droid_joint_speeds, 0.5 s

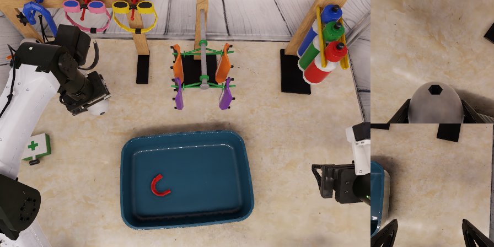R joints -11 61 64 -63 -9 -14, 252 -329 218, 52 6 -85, 10 -100 -1, 87. L joints -7 122 114 -75 0 -38, 436 249 129, 12 -2 -99, 50 -86 8, 62. Camera 154 -4 754, 34 1 -94, 2 -100 0

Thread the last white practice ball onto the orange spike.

[0.00, 0.00, 0.00, 0.00, 0.00, 0.00, 0.06, 0.25, -0.18, -0.20, 0.26, 0.07, 0.28, 0.49]
